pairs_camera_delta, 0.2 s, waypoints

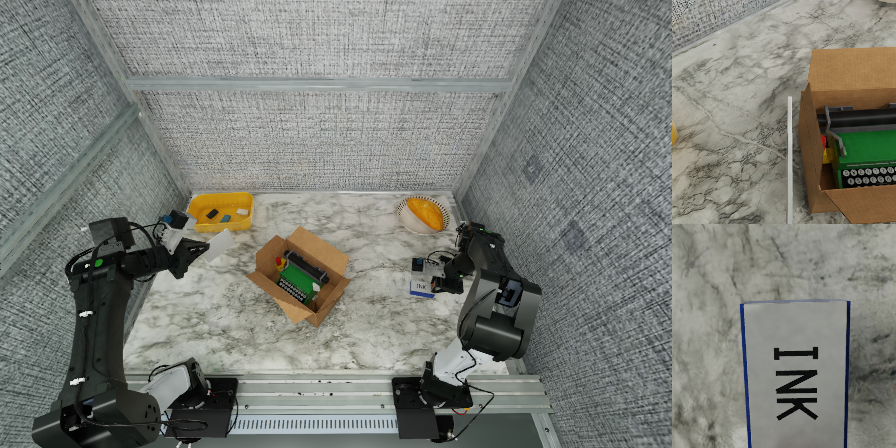R 299 188 855, -27 57 77, 19 -75 63, 23. L -330 56 706, 57 -19 80, 75 52 -41, 2. Camera 873, 0 -63 -78

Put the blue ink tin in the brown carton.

R: position x=-44 y=-38 z=-41 rotation rx=-2.2 ry=+4.0 rz=+7.0 grip=-11 | L: position x=+0 y=+0 z=+0 grip=-2
